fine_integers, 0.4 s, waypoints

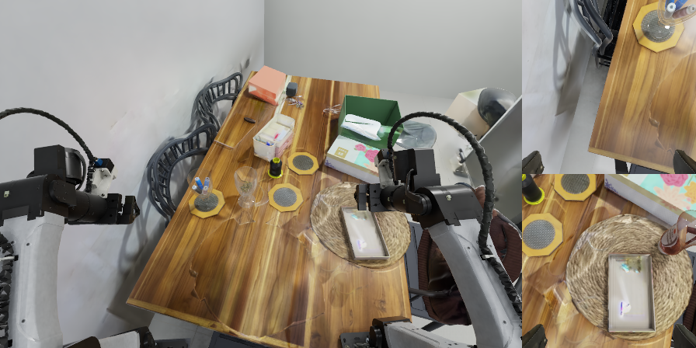R 306 -306 289, 62 -4 -79, -2 -100 4, 93. L 274 353 303, 44 -1 -90, -2 -100 0, 93. Camera -58 12 825, 64 -3 -76, -4 -100 0
30619,-30568,28930,29320,-56,10147,9315,27420,35288,30274,30551,-226,7062,9320

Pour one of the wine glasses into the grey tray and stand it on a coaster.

33572,-25618,28363,28273,-372,13271,9316,27420,35288,30274,30551,-226,7062,9320
